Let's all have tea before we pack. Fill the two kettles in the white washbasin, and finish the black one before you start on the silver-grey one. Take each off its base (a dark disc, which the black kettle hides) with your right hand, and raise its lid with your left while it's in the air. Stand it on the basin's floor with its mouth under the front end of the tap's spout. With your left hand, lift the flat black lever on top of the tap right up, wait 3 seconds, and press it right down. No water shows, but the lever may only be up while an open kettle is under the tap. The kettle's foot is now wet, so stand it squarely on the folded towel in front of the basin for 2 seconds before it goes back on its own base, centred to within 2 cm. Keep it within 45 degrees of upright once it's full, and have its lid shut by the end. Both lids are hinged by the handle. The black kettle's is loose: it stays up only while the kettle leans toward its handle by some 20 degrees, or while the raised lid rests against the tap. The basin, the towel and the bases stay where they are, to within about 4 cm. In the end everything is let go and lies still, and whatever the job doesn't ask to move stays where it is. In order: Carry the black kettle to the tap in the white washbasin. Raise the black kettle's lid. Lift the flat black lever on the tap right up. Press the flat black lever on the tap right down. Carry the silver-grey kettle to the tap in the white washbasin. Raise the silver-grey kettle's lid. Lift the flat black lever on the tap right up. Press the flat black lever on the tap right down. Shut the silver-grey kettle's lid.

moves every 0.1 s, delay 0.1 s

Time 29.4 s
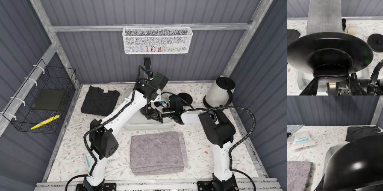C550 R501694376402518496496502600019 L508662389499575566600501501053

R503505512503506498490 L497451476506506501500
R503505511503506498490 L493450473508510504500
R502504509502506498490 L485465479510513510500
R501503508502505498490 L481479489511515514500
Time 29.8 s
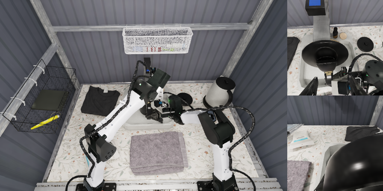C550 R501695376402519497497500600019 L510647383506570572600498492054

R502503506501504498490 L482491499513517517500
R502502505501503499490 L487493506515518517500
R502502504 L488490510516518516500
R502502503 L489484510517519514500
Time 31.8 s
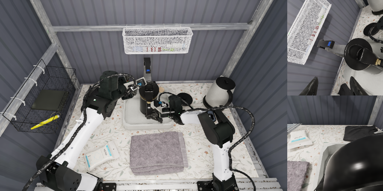C550 R501695377402519499499500600019 L488631385551531580536577447052

R501499496497498500490 L518514534515526505493
R501499496498498500490 L517512533515526504500
R500500496 L515504532517526503495
R500500497 L514495529519526502500
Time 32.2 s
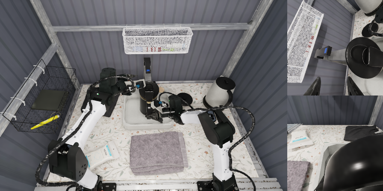C550 R501695377402519498498500600019 L490638395566527570519584449044

L512491520516521501500
L511495516513519501500
L510499514511517501500
L508502516509515500500
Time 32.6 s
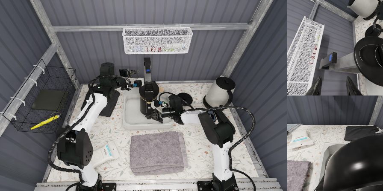C550 R501695376402519498498500600019 L493636402578519560509591460042

L505507516507513500500
L503509512504509500500
L503507510503508500494
L503506510503508500494
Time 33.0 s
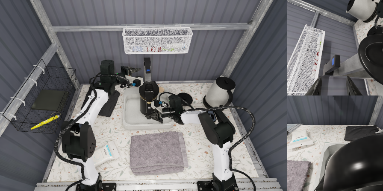C550 R501695376402519498498500600019 L495636406583516553504594466040

L502506513503508500500
L501511514502508500500
L500514514500508500500
L500514510499506500500
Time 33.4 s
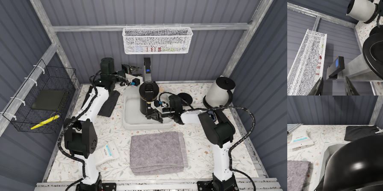C550 R501695376402519498498501600019 L496634408586513549502596471036

L500512507498504500500
L500512505497503500500
L499512505497502500500
L499512505496502500500
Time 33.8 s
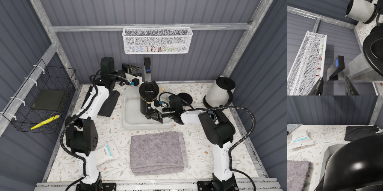C550 R501695376402519498498501600019 L496635409587513547500596474036

L499513505496502499500
L499512505496501499500
L499510504496501500500
L500505502
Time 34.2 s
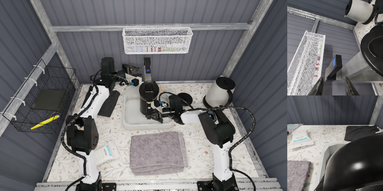C550 R501695376402519498498501600019 L496637410588513545500596472036

hold
hold
hold
hold
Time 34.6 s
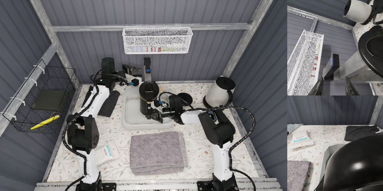C550 R501695376402519498498501600019 L496638410588514545500596470036

R500500500 L508500503
L517501507
L526504511
L532508514499500500500
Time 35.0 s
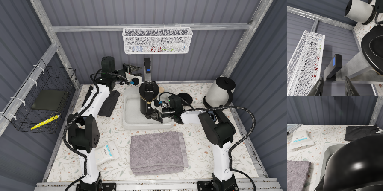C550 R501695376402519498498501600019 L497637411589513544500596471036

L530503515498498499500
L523495517499496498500
L511482516499493496492
L505474515499492494492
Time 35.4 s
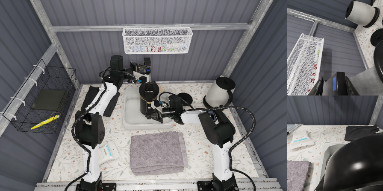C550 R501695376402519498498501600019 L506638415590513542501595469035

L501474512501493495495
L499465515505492493500
L499463516507491493500
L499463517508491493500
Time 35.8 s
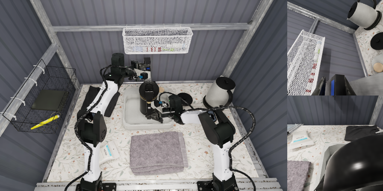C550 R501695376402519498498501600019 L507636417589513543505593462029

L499467515508491494500
L498470514508491494500
L499471514508492494500
L499470514509492494500
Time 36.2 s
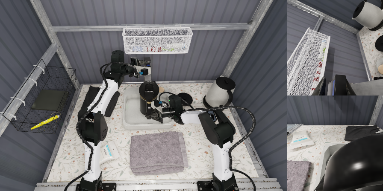C550 R501695376402519497498501600019 L507632419588510546509592461029

L499470515510492495500
L498470513510492495500
L498468513510492495500
L498470512510492495500
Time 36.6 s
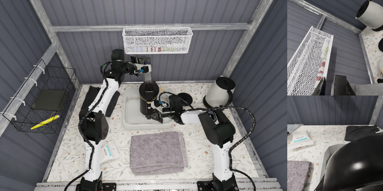C550 R501695376402519497498501600019 L507630422588508547513591461029

L498472510510493496500
L498475508510493496500
L498476507510493497500
L498476507510493497500
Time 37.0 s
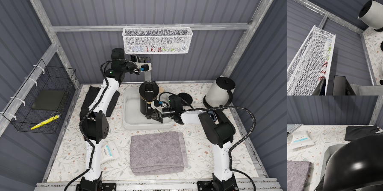C550 R501695376402519497498501600019 L507629423588507548514591461029

L498476507510493497500
L497477507510494497500
L497477505511495498500
L497479503510497498500
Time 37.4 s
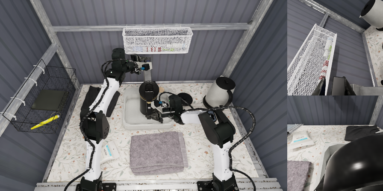C550 R501695376402519497498501600019 L508628424586506551516591461029

L499481501509498499500
L499483499508499499500
L499484499508500499500
R500494504505501501490 L499495498504500499500
R500488509510502502490 L500507496500500500500
R500488509510502502490 L500507496
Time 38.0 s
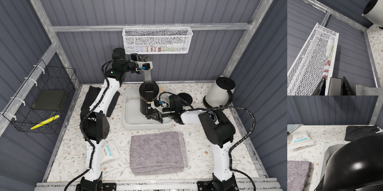C550 R501695376402519497498501600019 L508627424585505552517591463029

R500488508509502502490 L499506495
R500488508510502502490 L499504493497501501500
R500488508510502502490 L499504492497502501500
R500488508509502502490 L499504492497502501500
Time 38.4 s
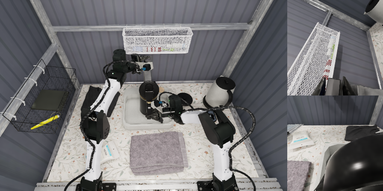C550 R501695376402519497498501600019 L508628425584503554518592466029

R500488508509502502490 L499504492497502501500
R500488508509502502490 L499504492496502501500
R500489508509502502490 L499503492496502501500
R500489508509502502490 L500504493496502501500
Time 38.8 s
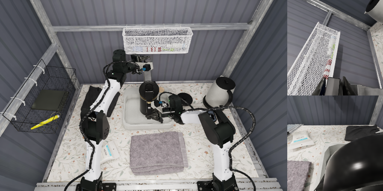C550 R501695376402519497498501600019 L508628425584502554519592467029

R500489508509502502490 L500504494496502501500
R499489507509502502490 L500505496497502501500
R499489506508502502490 L501506498497502501500
R499495502503501501490 L501506499
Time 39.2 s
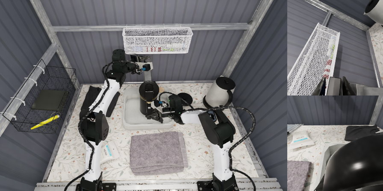C550 R501695376402519497498501600019 L507627424584503554518592466029

R499501498498500500490 L501506500
R499500498 L501505500
L501503500
L501502501
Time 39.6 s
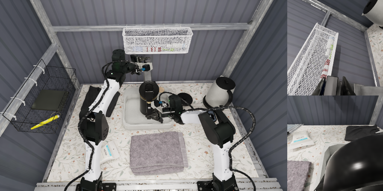C550 R501695376402519497498501600019 L507628423585505553518591464029

L501502501
L501501502
L500501502
L501501502
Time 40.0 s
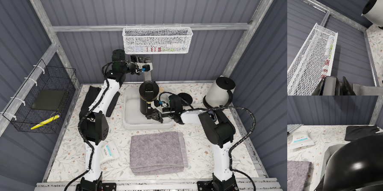C550 R501695376402519497498502600019 L507628423585505553517591463029

L500501502
L500507497502501503500
L500513493503502505500
R500502499 L500523486504504509500
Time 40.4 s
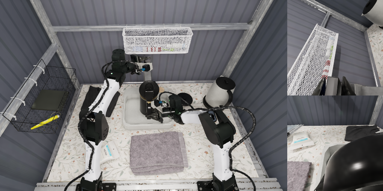C550 R501694376402519497498502600019 L507628423585505552516592465029

R500502499 L500527480505505512500
R500502499 L500524482503505510500
R500502499 L501526485501505509500
R500502499 L502529487500506508500
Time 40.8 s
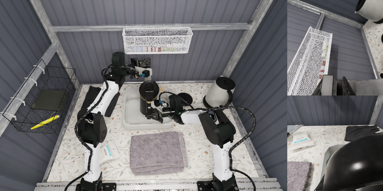C550 R501694376402519497498502600019 L507632420585508551508596472029

R500502499 L502532487498506508500
R500502499 L502529489497506507500
L502530490495505506500
L503531491494505505500
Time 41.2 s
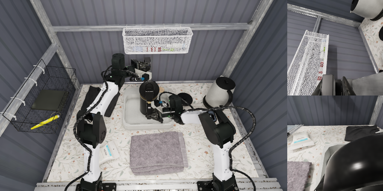C550 R501694376402519498498502600019 L507634418586510549501597477029

L503533491493505505500
L503534491492505505500
L503535491491504505500
L503538491490504505500
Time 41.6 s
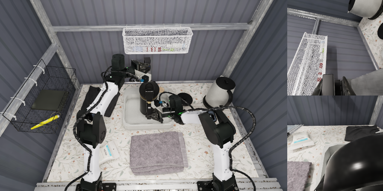C550 R501694376402519498498502600019 L507636418587511548498598481029

L503537491490504505500
L503535492489503504500
L503533493488503503500
L503533493487503503500
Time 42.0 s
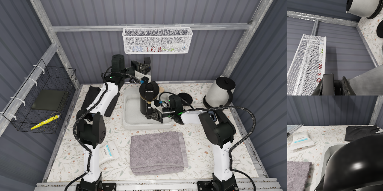C550 R501694376402519498498502600019 L507636417587512547496598483029

L503533493487503503500
L503533493487503503500
L503531494488502502500
L502527496490501502500
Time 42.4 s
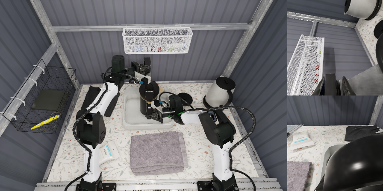C550 R501694376402519498498502600019 L507639416588514545495598480029

L501520499492500502500
L500515501494499501500
L500515501494499501500
R499496501503500501490 L496505503497500499513
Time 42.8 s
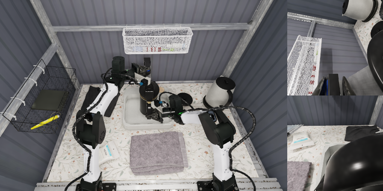C550 R501694376402519498498502600019 L507640416589515544494598479029

R499490503507500503490 L493496505501500497513
R498487504509500503490 L494495504502500497507
R498484505511500504490 L496492505503500497500
R498483505511500504490 L496492505503499498500
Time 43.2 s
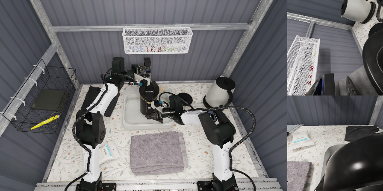C550 R501694376402519498498502600019 L507642415589515542494597477041

R498483505511500504490 L497492506503499498500
R499483505510499504490 L497492506503498498500
R499483505510499504490 L496492506503498498500
R498483505510499504490 L497492506503498498500
R499483505510499504490 L497492506504499498500
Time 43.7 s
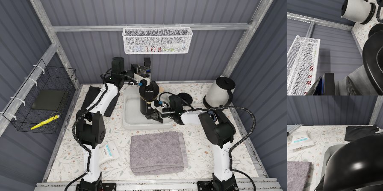C550 R501695376402519498498501600019 L506642415589515542495597476041

R499483505510499504490 L499492505504499499500
R499483505510499504490 L501493504504500499500
R499483505510499504490 L502494502504500499500
R499484505510499504490 L502493502503500499500
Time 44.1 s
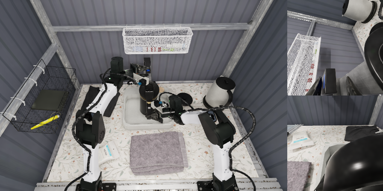C550 R501695376402519498498501600019 L505642416589514543496597476041

R499484505509499504490 L502493500
R498485504508499503490 L501495500
R498487503506499503490 L501496500
R499489502504500502490 L501497499
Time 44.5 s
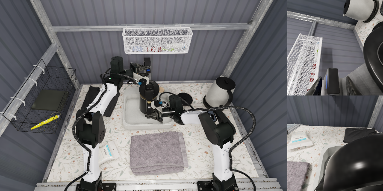C550 R501693377402517499498496600019 L505640416589513543497598478041

R499491501503500502490
R500494500
R500498500
hold
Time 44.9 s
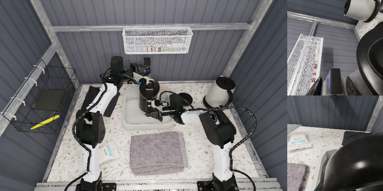C550 R501690377401515499498492600019 L505640416589512544497598479041

R500502500
R500503500
R502500494495500498490 L489496494501500501500
R504498488491499497490 L478491489503500502500
R508496484489500496490 L466489482502500503500
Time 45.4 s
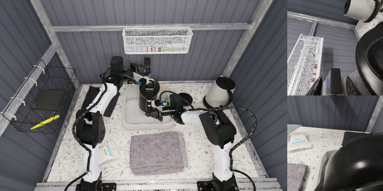C550 R501689377401515499498492600019 L505640417589512544497598479041

R511497482488500495490 L457485475502500503500
R511504481487501495490 L460479471503501502500
R516509478487502495490 L467480462498500499500
R522512475488504495490 L473486455492499496500
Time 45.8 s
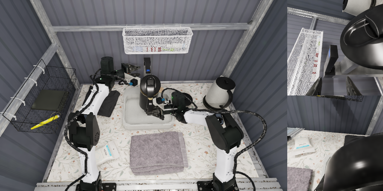C550 R502681374401514498497492600019 L492639414587514547496598478041

R519515480488504495490 L483493462491500496500
R521511481489506495490 L486493464488498494500
R523509482490507495490 L487495465485496492500
R526503478489511494490 L487500460480494490500
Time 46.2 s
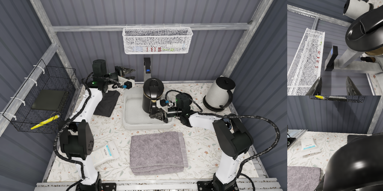C550 R507679367401515500499495600019 L486637404587515548500595469041

R525497478488514493490 L486495459479493489500
R519492482490519494490 L486492461480492489500
R514491484491524495490 L486494463480491490500
R506498485492528496490 L486500466479491490500
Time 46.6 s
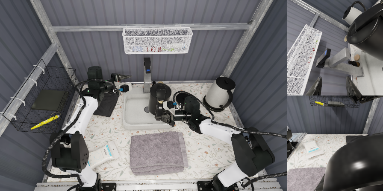C550 R514668359402515510510496599019 L483637392585516549512587451041

R497505482492530497490 L486504468479491491500
R491515479491531497490 L486507470479491491500
R491520480492532498490 L487508471479491492500
R497522494493528498490 L490507477483493494500
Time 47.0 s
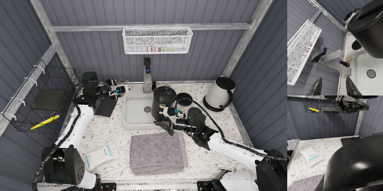C550 R511662345405513528528497596019 L480637383583518552523575438041

R499524497494526497490 L491506479484494495500
R498524495495524497490 L490508479484494495500
R496524488497523497490 L489511476483493494500
R497521489497518498490 L491510479486494495500
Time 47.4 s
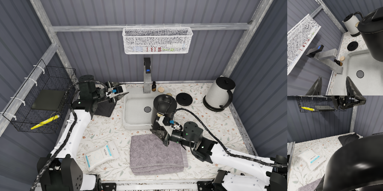C550 R507664336410515541541500591019 L478637377582520554531564430041

R497521490498516499490 L491508479486494495495
R497521490499516499490 L491507479486494495495
R494521485500516500490 L490510476484493495500
R495518489500513500490 L492509479487494496500
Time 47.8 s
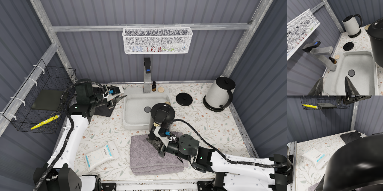C550 R503666325412516544545501589019 L476638372580522555538553424037

R494521489500511501490 L492509478486494496500
R493530491499510500490 L491511478484494495500
R491540486499509498490 L489513475482493495500
R492552485498505496490 L488513471480493493500
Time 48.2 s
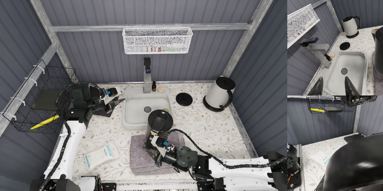C550 R499667316411511544545502589019 L474638366579524557544542421037

R496555491499505496490 L489513468479493493500
R502549501499506496490 L491513471481494493500
R505545506499508496490 L493513472482495494500
R506539507500508497490 L494514475483495494500
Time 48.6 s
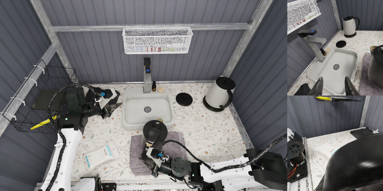C550 R495679310410515540541502591019 L470638359576528558552527419037

R506537506500507497490 L494514476484496494500
R507538506500507496490 L495513478486497495500
R509534507500507495490 L497512482488498496500
R509531507500507495490 L499511483490499496500
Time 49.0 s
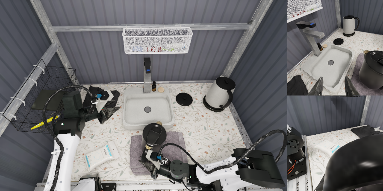C550 R495685309410515540541502591019 L468639354574532559558515420037

R510530508500507495490 L500509484491500496500
R510532508500507494490 L499508484492500496500
R511535507499507492490 L499507484492500496500
R511536507499507492490 L499507484493500497500
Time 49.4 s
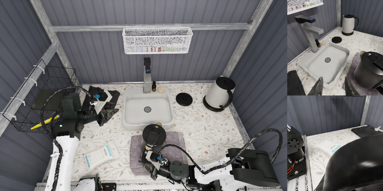C550 R494687309409514540541503591019 L467641352574534558560507420037

R511536507499506492490 L500506484493500497500
R511535507500506492490 L501505486495501497500
R512532507500507492490 L502504488496501498500
R512528507500507493490 L502503490498502498500
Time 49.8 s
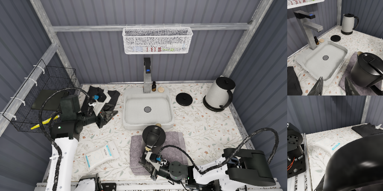C550 R494689309410515540541503591019 L467641349573536558561502421037

R511526507500507493490 L502503491498502498500
R511527508500507493490 L502502492
R512528508500507493490 L502503492
R511526508500506493490 L502503493
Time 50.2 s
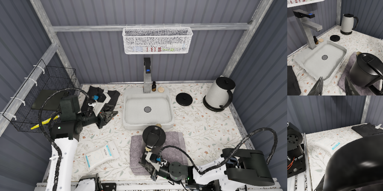C550 R495691309410516540541502591019 L467642349574536557561501421037

R509518507500505495490 L501503495
R508516506499505494490 L501503498
R507517505499504493490 L500502500
R506517504499503493490
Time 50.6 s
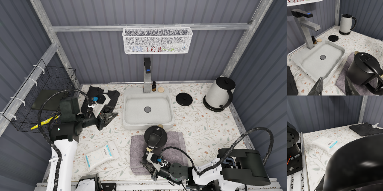C550 R496692310411515543544502590019 L467642347575535556560499420037

R505516502498501493490
R504516501498501494490
R503515500498500494490
R503514500498500495490
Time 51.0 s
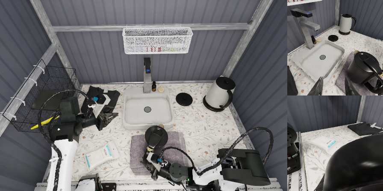C550 R496692310412516545545501589019 L467642347575535556560499420037

R503513500498500495490
R503512499498500496490
R502511499498500496490
R502510500498500496490
